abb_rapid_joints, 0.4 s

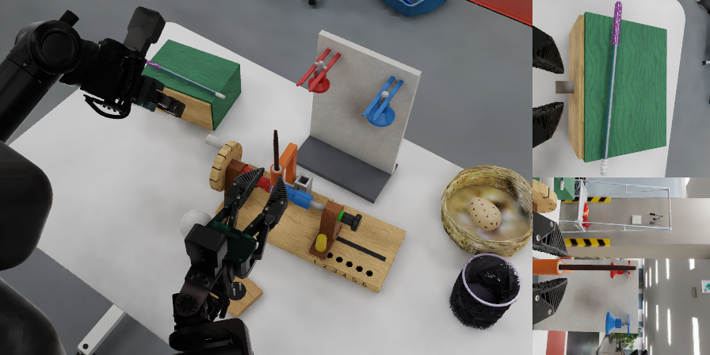R joints -1 -13 45 -93 -4 -13 -35, 491 13 165, 98 18 7, 18 -98 0, 27. L joints -29 23 -3 -87 61 73 42, 573 316 60, 52 8 -85, 17 -98 1, 35. Camera 18 -325 967, 47 34 -81, 59 -81 0
T_ROB_R: MoveAbsJ [-1.4,-13.2,44.9,-92.9,-4.3,-12.9,-35.2], vmax, fine, tool0;
T_ROB_R: g_MoveTo 26.8;
T_ROB_L: MoveAbsJ [-28.6,23.4,-2.8,-87.2,60.6,73.4,41.9], vmax, fine, tool0;
T_ROB_L: g_MoveTo 34.6;

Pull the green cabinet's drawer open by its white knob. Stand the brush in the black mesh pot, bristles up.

T_ROB_R: MoveAbsJ [-6.7,-13.8,47.9,-90.1,-8.1,-12.9,-37.1], vmax, fine, tool0;
T_ROB_R: g_MoveTo 26.1;
T_ROB_L: MoveAbsJ [-29.8,25.6,-7.7,-83.3,60.9,68.4,39.7], vmax, fine, tool0;
T_ROB_L: g_MoveTo 0.0;
